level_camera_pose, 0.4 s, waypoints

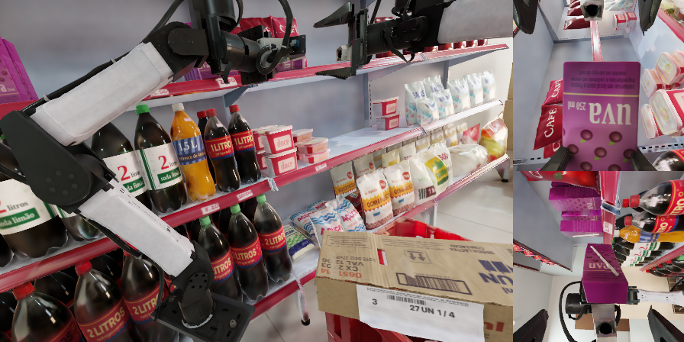R 166 -99 524, -96 -6 28, -7 100 -2, 92. L 57 -98 546, 57 6 82, -9 100 0, 41. Camera 813, -5 28 96, 98 19 0
R541475381404494528493600498092 L514475386557506582491600500041

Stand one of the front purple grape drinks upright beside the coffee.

R537478382406491533492600505092 L514476386557506582491600500019
